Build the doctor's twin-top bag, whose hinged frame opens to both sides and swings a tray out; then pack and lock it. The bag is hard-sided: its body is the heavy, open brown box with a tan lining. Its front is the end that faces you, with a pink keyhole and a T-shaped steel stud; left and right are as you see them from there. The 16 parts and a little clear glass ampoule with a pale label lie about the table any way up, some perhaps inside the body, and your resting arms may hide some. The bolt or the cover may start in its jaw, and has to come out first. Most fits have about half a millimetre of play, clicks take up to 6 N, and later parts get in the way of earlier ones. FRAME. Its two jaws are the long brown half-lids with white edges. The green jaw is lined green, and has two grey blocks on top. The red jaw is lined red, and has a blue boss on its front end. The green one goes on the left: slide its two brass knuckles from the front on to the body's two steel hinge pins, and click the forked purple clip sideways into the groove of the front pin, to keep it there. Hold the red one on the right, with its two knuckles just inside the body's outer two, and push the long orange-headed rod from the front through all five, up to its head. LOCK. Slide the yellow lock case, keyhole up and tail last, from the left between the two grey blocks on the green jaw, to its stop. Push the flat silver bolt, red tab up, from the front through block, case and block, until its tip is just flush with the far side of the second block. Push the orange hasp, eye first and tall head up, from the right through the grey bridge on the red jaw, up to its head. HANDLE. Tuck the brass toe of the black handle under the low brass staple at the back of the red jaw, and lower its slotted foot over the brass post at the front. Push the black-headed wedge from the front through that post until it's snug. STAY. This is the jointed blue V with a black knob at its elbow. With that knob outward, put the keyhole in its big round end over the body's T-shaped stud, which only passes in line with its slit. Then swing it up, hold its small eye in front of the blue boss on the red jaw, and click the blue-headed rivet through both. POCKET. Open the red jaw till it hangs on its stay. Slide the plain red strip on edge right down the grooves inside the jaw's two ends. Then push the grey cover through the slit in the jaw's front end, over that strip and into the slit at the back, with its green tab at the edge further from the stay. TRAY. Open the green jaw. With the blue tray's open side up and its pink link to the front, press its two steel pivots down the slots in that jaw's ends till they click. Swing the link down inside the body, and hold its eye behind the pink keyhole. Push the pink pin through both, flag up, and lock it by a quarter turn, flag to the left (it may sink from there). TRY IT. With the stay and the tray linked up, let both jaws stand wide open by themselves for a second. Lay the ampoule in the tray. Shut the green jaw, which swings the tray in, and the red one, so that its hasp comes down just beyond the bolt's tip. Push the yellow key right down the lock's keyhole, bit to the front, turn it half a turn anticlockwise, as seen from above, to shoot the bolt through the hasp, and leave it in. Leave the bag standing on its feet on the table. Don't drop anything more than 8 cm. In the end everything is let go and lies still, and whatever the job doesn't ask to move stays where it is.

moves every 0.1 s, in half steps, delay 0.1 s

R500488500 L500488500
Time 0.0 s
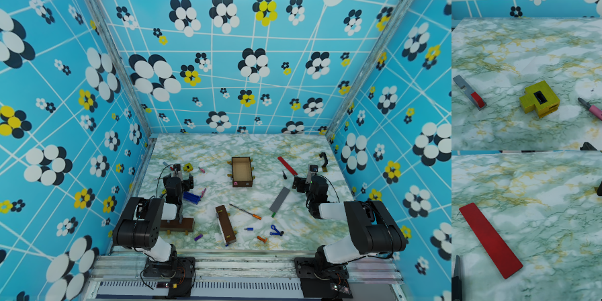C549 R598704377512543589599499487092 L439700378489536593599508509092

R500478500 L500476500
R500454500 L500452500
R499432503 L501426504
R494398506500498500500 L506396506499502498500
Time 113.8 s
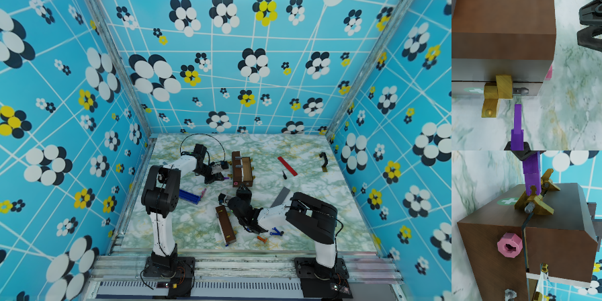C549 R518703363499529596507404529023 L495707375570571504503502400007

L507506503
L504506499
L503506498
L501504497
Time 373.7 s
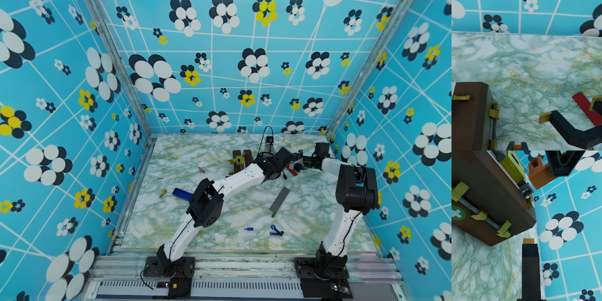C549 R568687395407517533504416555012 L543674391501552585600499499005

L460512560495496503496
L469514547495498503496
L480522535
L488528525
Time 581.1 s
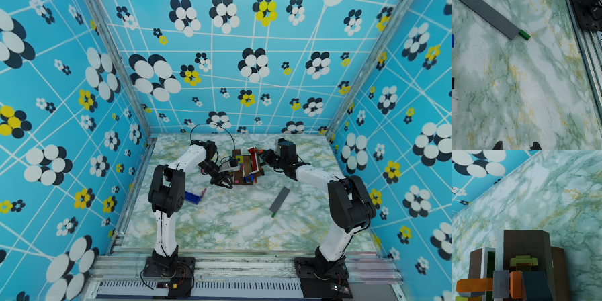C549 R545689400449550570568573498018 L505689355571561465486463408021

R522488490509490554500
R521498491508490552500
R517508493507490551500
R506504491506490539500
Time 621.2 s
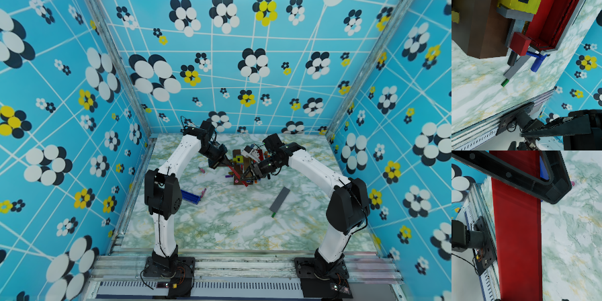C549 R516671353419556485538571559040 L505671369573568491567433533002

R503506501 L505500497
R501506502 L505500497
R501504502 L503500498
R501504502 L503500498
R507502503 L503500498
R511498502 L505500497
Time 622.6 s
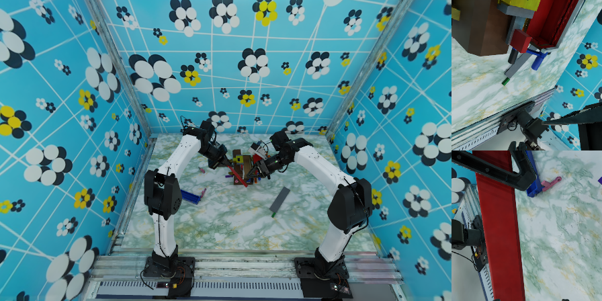C549 R523669355420559487543571556040 L505670369573568490567433533003

R493486497506494506500 L506502501
R492486498506494506500 L506502501
R493486497506494506500 L504502499
R493486497506494506500 L503504501
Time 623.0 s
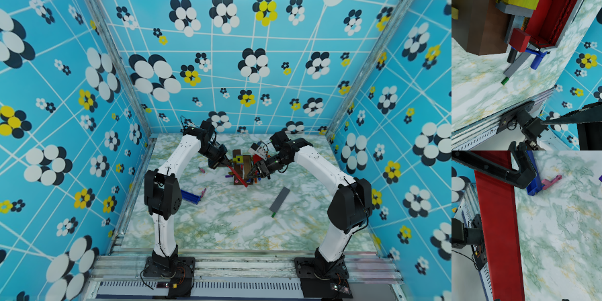C549 R523670355420559486543571556040 L505670369573567490566433533003

R492486498506494506500 L501504502
R492486498506494506500 L501506502
R493486497506494506500 L501506502
R493486497506494506500 L501506502
R493486497506494506500 L501506502
R492486498506494506500 L501506502
R492486498505494504500 L501506502
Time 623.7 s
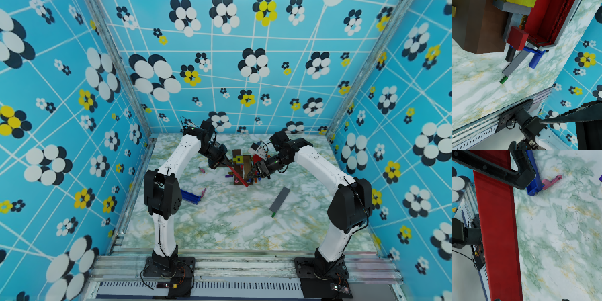C549 R523670355420559486542571556040 L505670368574567490566432533003

R492486498505496504500 L501506502
R492488498505496504500 L501506502
R493490497503496505500 L501506502
R493492497502496503500 L501506502
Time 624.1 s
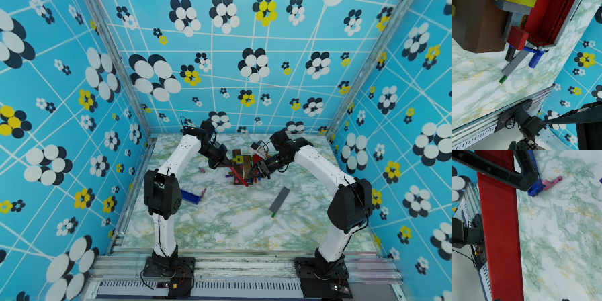C549 R523669355420559486542571557040 L505670368574567490566433534003

R493492497502496503500 L501506502
R493492497502496503500 L501506502
R493490497503496505500 L501506502
R493490497503496505500 L499506503
R493492497503496505500 L499506503
R493492497503496505500 L499506503
R488480493504496499500 L501506502
R485470488506494494500 L501506502
R481454489512496482500 L501506502
R478448485515496471500 L501508504
R477454484523500451500 L502510503
R480464484528504434500 L503510505
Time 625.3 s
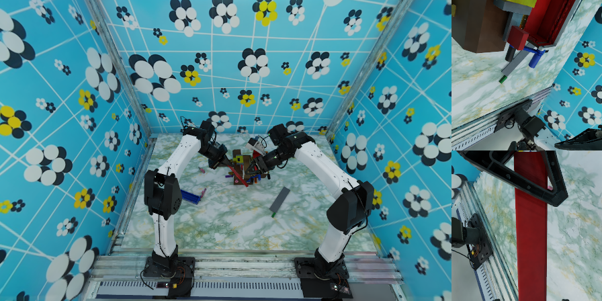C549 R520659354424565490545562564040 L505670368574567490566433534002

R487486492537512421500 L503510505
R496504498543518412500 L504510507498502501499
R510520508552524411500 L504510507
R517522518563528413500 L506508506
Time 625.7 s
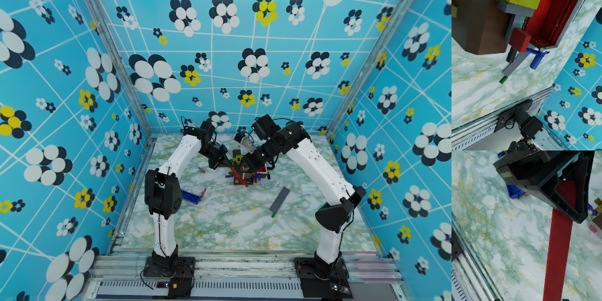C549 R513650351447584509559529575040 L505671369574567489566433535002

R519526521574532423500 L506502506
R515520526585532432500 L506498506
R504518524595532445495 L508498504
R493498526609530462495 L508500504
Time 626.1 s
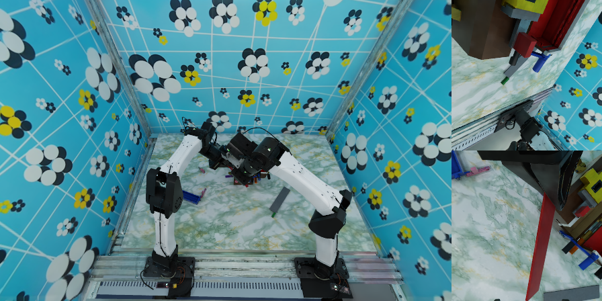C549 R512657348484591538565480573040 L505672369573567488566434535002

R485488522607526480490 L509500506
R482486519599524495490 L507502507503502501499
R482486526581520507490 L508502509
R485492529565518512491 L508502509
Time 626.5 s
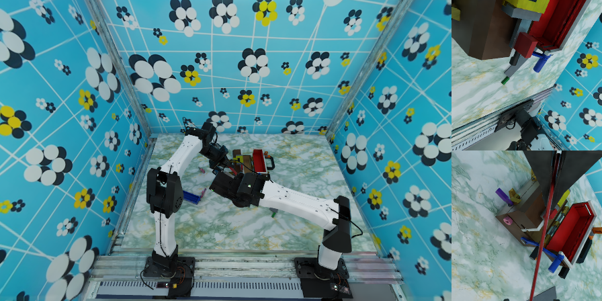C549 R511665346503569572559441554027 L506673369573567488566434536002

R490482535548514514494 L507500507
R495472539534512516500 L505498508
R493466533526508514500 L505498508
R497472528518506510500 L505498508
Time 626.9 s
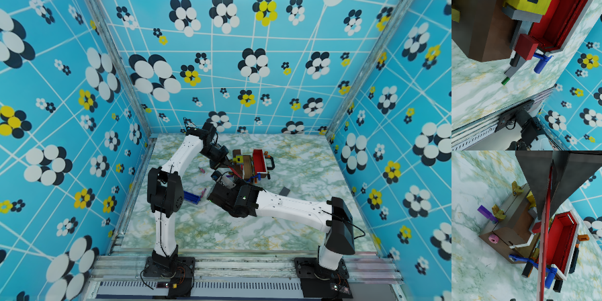C549 R510668350504555583563434541020 L506674369573567487567434536002

R502478521516504506500 L505498508
R503480512512504504500 L505498508
R504480507511504502500 L505498508
R503478505511504502500 L504498507
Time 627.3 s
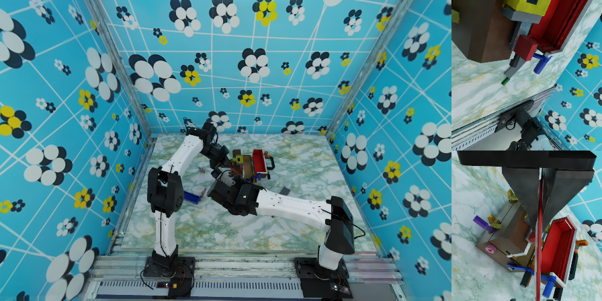C549 R509668352504553584565434539020 L506674369573567487567434535002

R503478505511504502500 L502498506
R503478505511504502500
R503478505511504502500
R503478505511504502500
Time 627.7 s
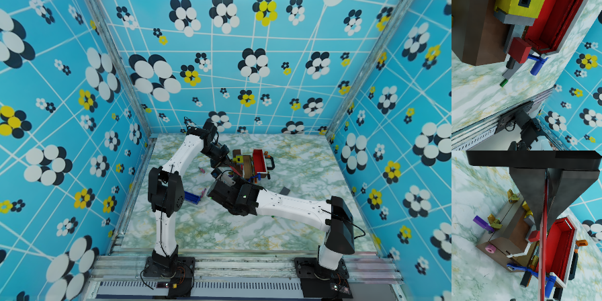C549 R509668352504553585565434538020 L507673370573567488566433534002

R502480503509502503500
R502484503507502503500
R501490502
hold
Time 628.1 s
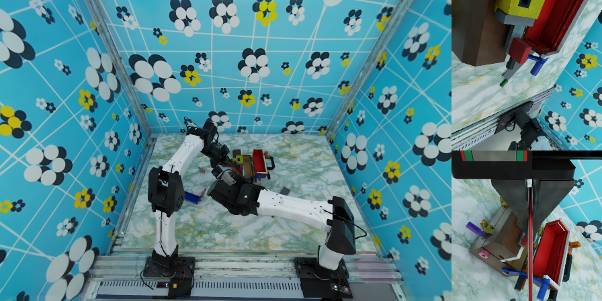C549 R510665353504550587566434535020 L507673370573567488566433534002

hold
hold
R500506507
R501510516501500497500
R501516523
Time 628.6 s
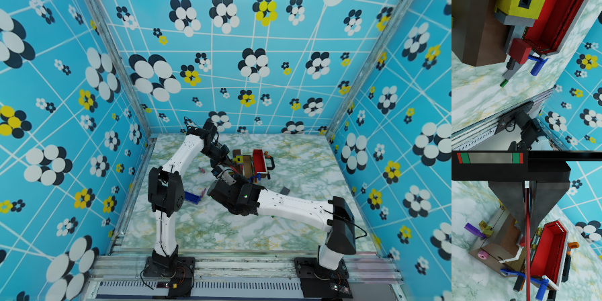C549 R510665353504549587566433534020 L507673370573567488566434534002

R503522527
R501524523499498496500
R496524519
R493522514
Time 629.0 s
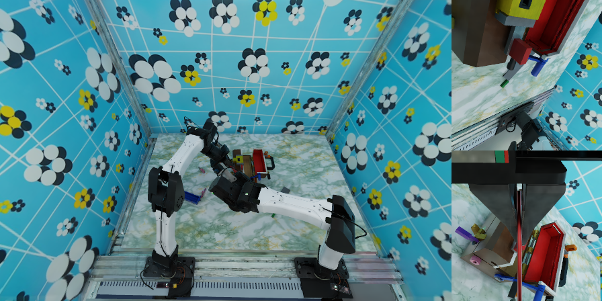C549 R511666357506548588566432533020 L507673370573567488567434534002

R493522514
R494526516
R492528517
R494528513496496498500
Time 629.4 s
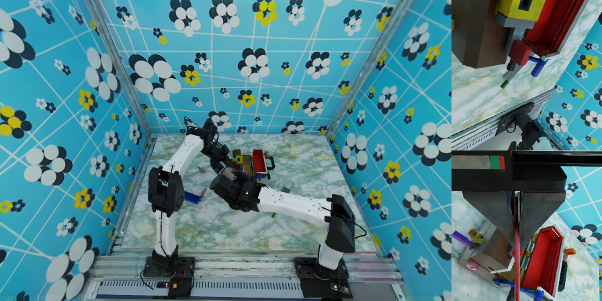C549 R511666359505547588566432532020 L507673371573567489567433533002

R495526511 L501498497
R496526508495498496500 L501498494
R497524507493498497500 L501496494
R497524507493498497500 L501496494
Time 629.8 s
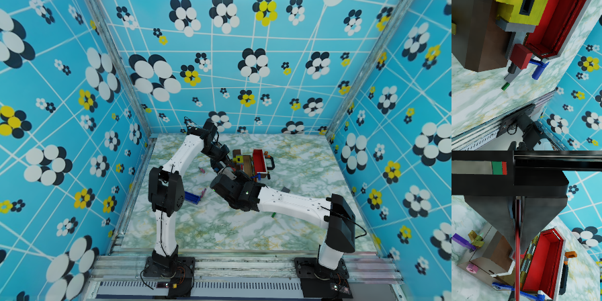C549 R510667360504546588565432532020 L507674371573568489567434533002

R497524507493500497500 L501496494
R497524507494500499500 L501496494
R497524507494500499500 L501496494
R497524507494500499500 L501496494
R497524507494500499500 L501496494
R497524507494500499500 L501496494
R496522505494500499500 L501496494
R498522504 L502496492
R497520502 L502494492
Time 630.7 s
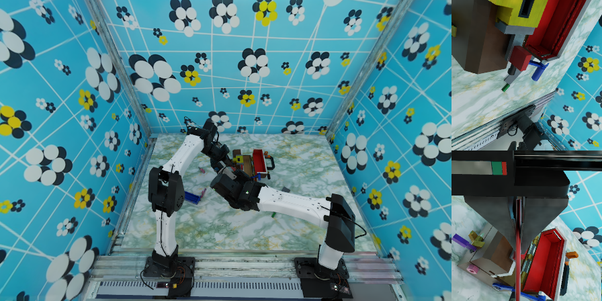C549 R511668360505547588566432533020 L507674371572568489567434533002

R497514499 L501496494
R494508494 L502496496
R494508494 L502496499
R494508494 L502496499
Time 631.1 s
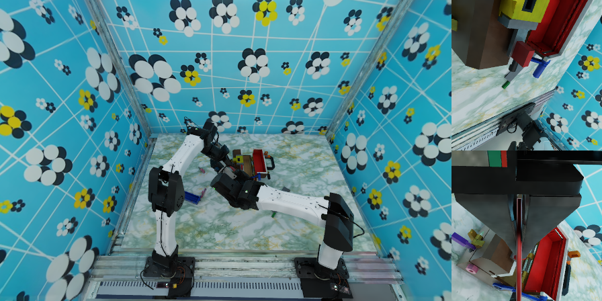C549 R511669361505548588565432533020 L507674371572568488567434534002

R494508494 L502496499
R494508494 L502496499
R494508494 L502496499
R494506494 L503496501
R497506495 L503496501
R498504497 L503496501
R498502497 L503496501
R498502497 L503494501
R494504494499498498480 L503496501
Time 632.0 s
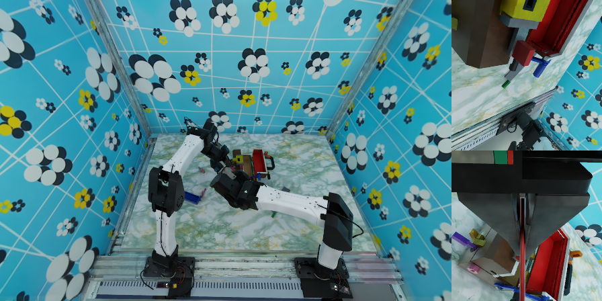C549 R511670361505548587566432533020 L507674370572568488567434534002

R489506490499496498480 L503496501
R493504493501498497494
R496502493
R496502493
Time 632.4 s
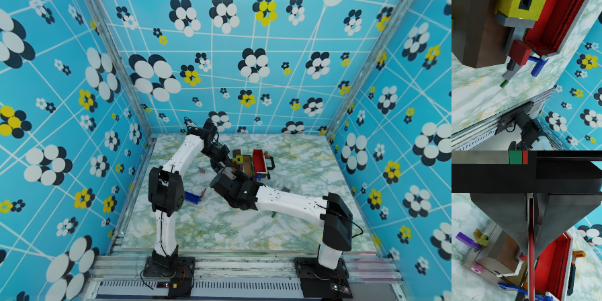C549 R510670361505549587566433534003 L507673370573567488566433534003

R496502493
R496502493
R496502493
R496502493
R496502493
R497502495
R497502495
R497500495
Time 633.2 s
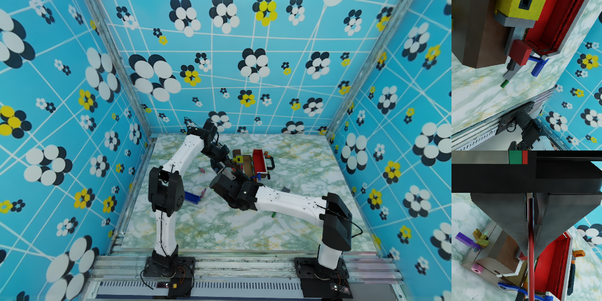C549 R510670361505548587566433533003 L507674370573567488567433533002

R497500495
R497500495
R497500495
R498500497
R498500497
hold
R498500497
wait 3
L500498500498500501518
L501498502498500501518
L501498502501502502513
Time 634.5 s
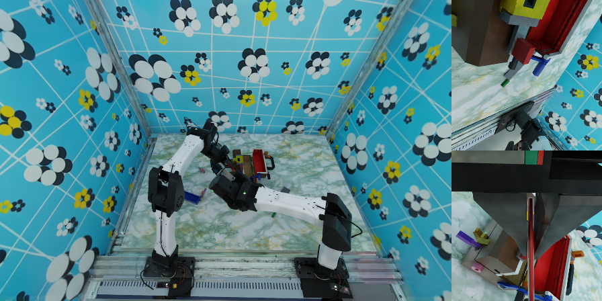C549 R509670359505548588564431535003 L507674370573567488567434535012

R507500507 L501496504
R509500511499506506498 L493490507
R508500509499504506498 L486484512
R507500507499504506498 L474474512505502497500
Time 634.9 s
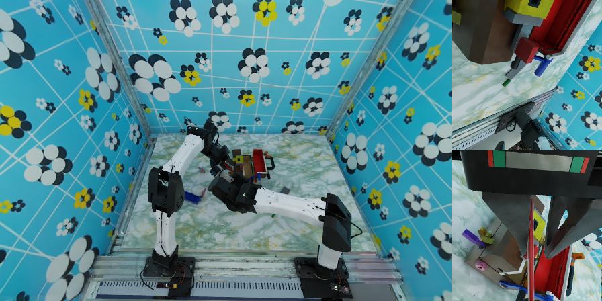C549 R508670359504548588562430535003 L506673370571569488568436536019

R507502507499504506498 L468468514504504495500
R506504506 L458464516503504493500
R508506504 L453458516503504493500
R508508504 L461470514502504492500
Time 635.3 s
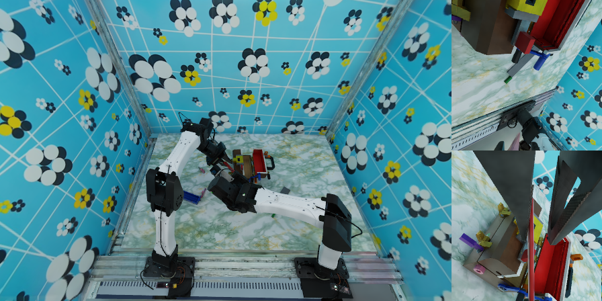C549 R508669359504546589564431533003 L501667371570570490569436536019

R509508503 L471480510499506491500
R509510503 L483492507497508492500
R509508503 L493500507497508492500
R509508503 L497506507497506492500
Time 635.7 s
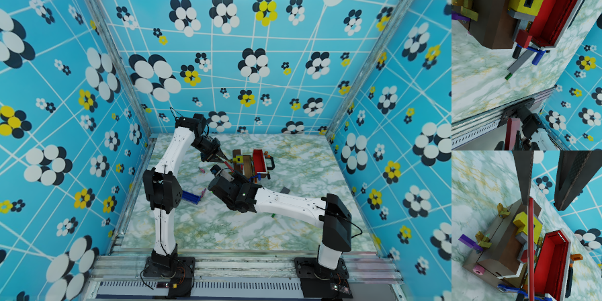C549 R508669359504547588564431534003 L497663371571570489569436535019

R509508503 L498508508500504493500
R509508503 L499506510500504493500
R509508503 L499508510500504493500
R508508504 L499508510500504493500
R508508504 L499508510500504493500
R509508503 L499508510500504493500
R509506503 L499508510500504493500
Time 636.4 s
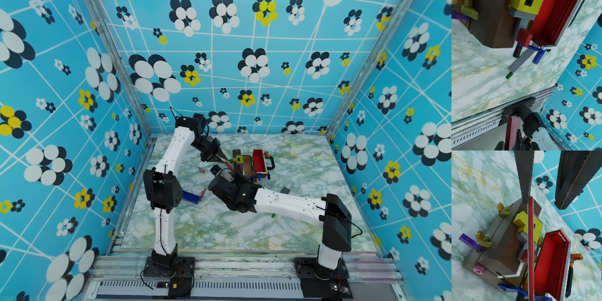C549 R508669359504547588564431534003 L497663371571570489569436535019

R508506504 L499506510500504493500
R508506504 L499506510500502493500
R508504504 L500502507
R507502507 L501500504
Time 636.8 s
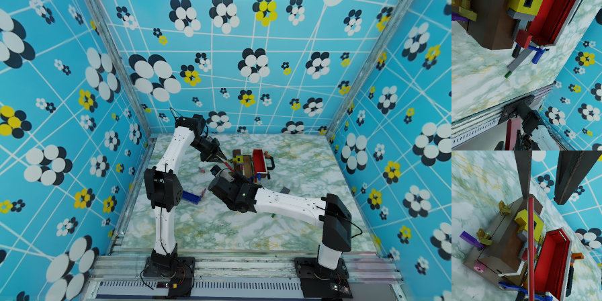C549 R509670359504547588563431535003 L497664372572568488567435534019

R507502507
R507502507
R506502506
R506502506
R505502504
R504502502
R504504502
R504504502
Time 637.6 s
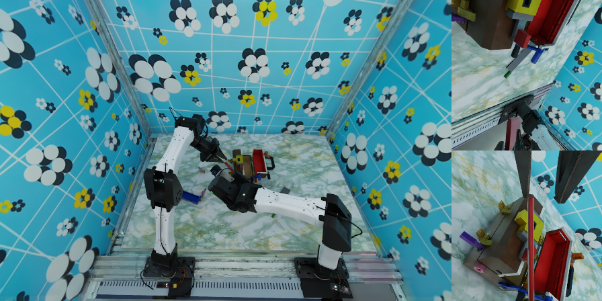C549 R508670359504548588563431535003 L497664372573567488567434534019

R505502504
R505500504 L500506500
R505498504 L499506498
R506498506 L499506498
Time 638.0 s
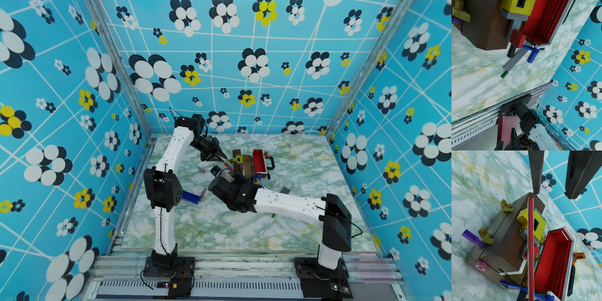C549 R509671359504549587563431536003 L497663372574566488566433534019

R511494517497506507497 L501506497
R516492528493510512497 L504506495498502504500
R524488547488516518497 L504506495
R526484557483520525497 L502506496
R537486578475528538497 L503506498
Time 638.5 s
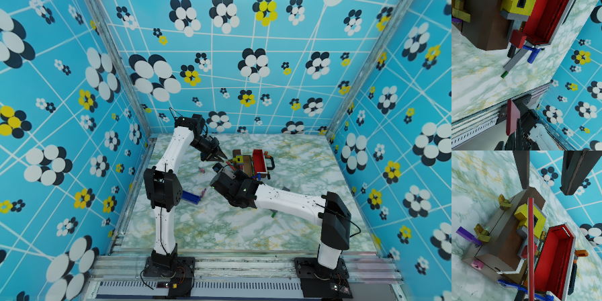C549 R511671363506553585565434537003 L497663372574566488566433534019

R549494590467534548497 L502504496
R565504596461540557497 L508502487502502506500
R574514598457546562498 L513500472502502506500
R580526586453548564498 L525504457505502508500
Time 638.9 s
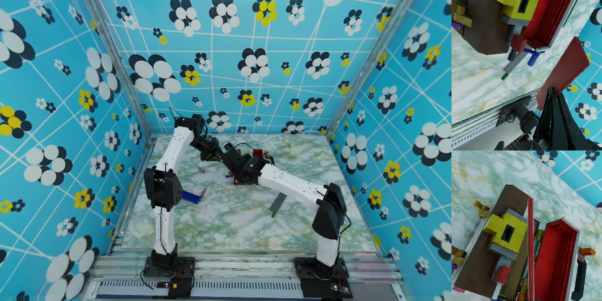C549 R520670378508566574583454532003 L497665373574566488566433534019

R576532572453548567498 L536496445514502510500
R563536549460542562497 L558492438529500512500
R552532535465538556498 L575498439542496513500
R533526521475528545498 L590514451548490511500
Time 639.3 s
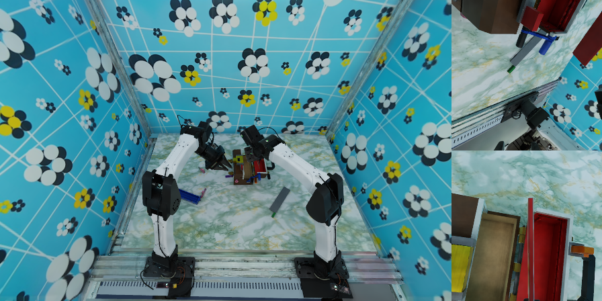C549 R535676392504582557598485514003 L503669362571569486569435532019

R517520518482522538498 L597522472554484505500
R502516511490514528497 L598530500555476497500
R496514508496510519497 L599530519558470490500
R493514507499508513498 L593522537559466480500
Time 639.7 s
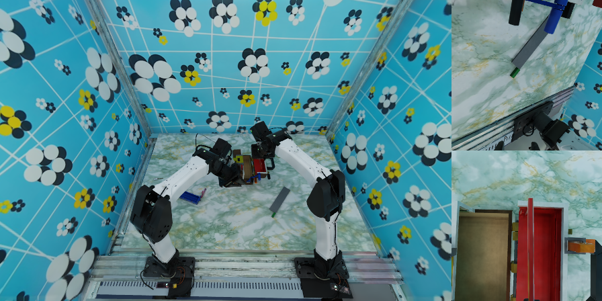C549 R539681394496588548600501505003 L519680348567574499573434519019

R496512508501506509497 L590508549558466472500
R498502511503506508497 L570490559551468469500
R499498513504506507497 L557474565545472466500
R499494513504506507497 L542464568538476470500
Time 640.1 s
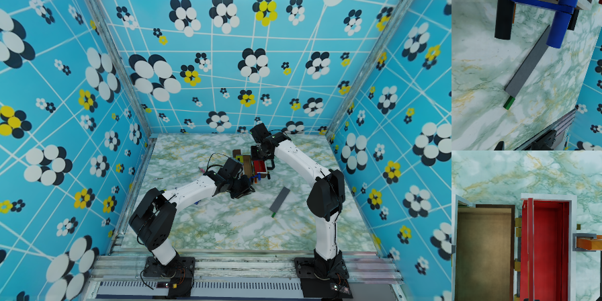C549 R539683393495588546600502505003 L528690348571569515567427514019

R500494512504506507497 L532470563530480476500
R500496512503506505497 L522476548522484483500
R500496512503506505497 L513480534515488490500
R499494510503506505497 L508480523513490494500
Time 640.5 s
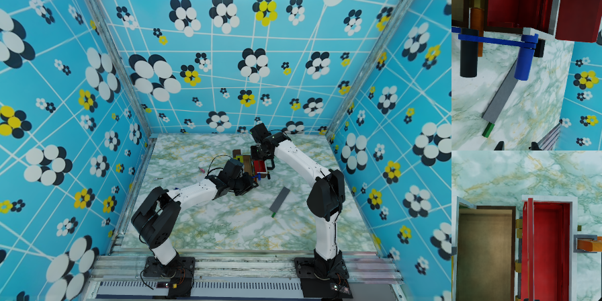C549 R538683393495588547600503505003 L532689354577559526559420510019

R502494511503506505497 L508482519511490495500
R502494511503506505497 L507484517509490496500
R503494512503506505497 L505486516508492497500
R502494511503506505497 L504488514508492497500
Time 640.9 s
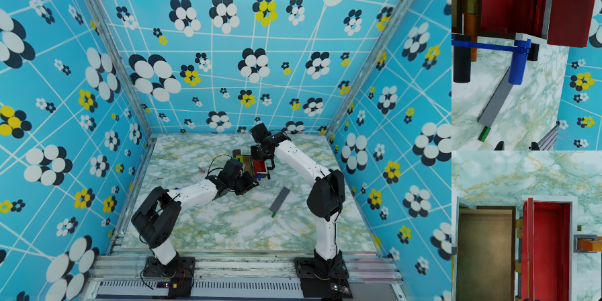C549 R538683393495588547600503505003 L533688355577557527557419509019

R502494511503506505497 L504488514508492497500
R502494511503506505497 L504488514508492497500
R502494511503506505497 L504488514509492499500
R502494511503506505497 L503490512509492499500
R499494510503504505497 L503490512506492498500
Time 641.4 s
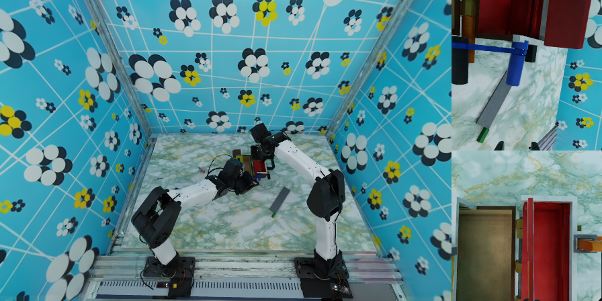C549 R538683394495588547600503504003 L533687356577557528557418509019

R501496509502504503497 L502492511506494498500
R502496506 L502490511504494499500
R501496504 L503492508504494499500
R501496504 L503492508504494499500
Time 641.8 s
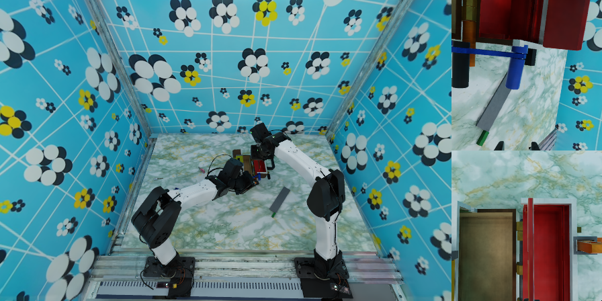C549 R538683394495588548600504503003 L533687356577557529557418509019

R501496504 L503492508504496499500
R501496504 L503492508504496499500
R501496504 L503492508506496498500
R501496504 L503492508504496499500
R501496504 L503492508504496499500
R501494504 L503492508504496499500
R501494504 L503492508504496499500
R499494503 L503492508504496499500
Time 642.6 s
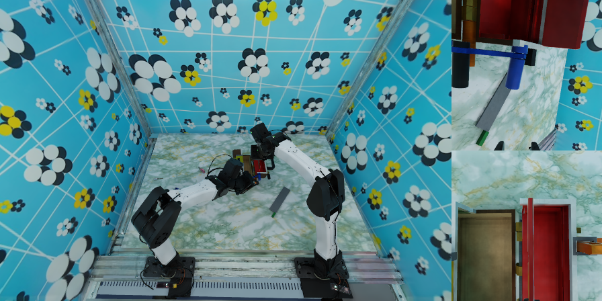C549 R538683394495588548600505502003 L533687356577557529557418510019

R499496503 L503492508504496499500
L504492507504496499500
R498496501 L505492504
L504492502
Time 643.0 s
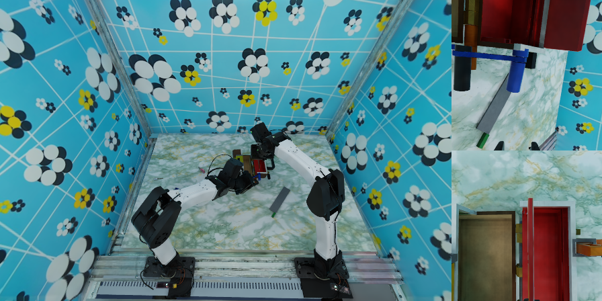C549 R538682395495588548600505502003 L533687357576557531557418510019

L506492501
L506492501
R501502502 L506492501
R502508503 L506492501
R503514505498500501498 L504492499
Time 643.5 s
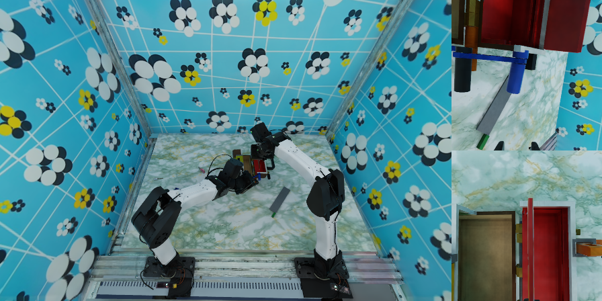C549 R538682395495588548600505502003 L533687357576557531557418510019

R502518503 L504492499
R501524502 L503492501
R499520498 L501492502
R499518496 L501494502
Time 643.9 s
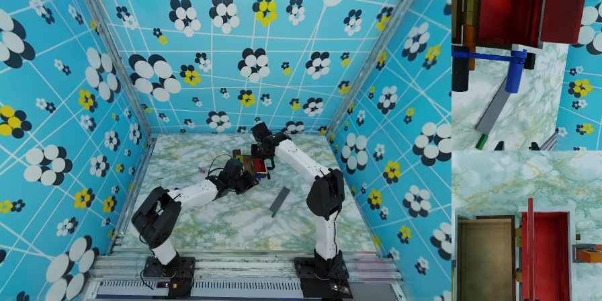C549 R539683396494587548600506502003 L533687357576557531557418509019

R501516494 L501494502
R501516494 L501494502
R503516493 L501494502
R503516493 L503494501
R503516493 L501494502
R503516493 L501494502
R503516493 L501494502
R501512494 L501494502
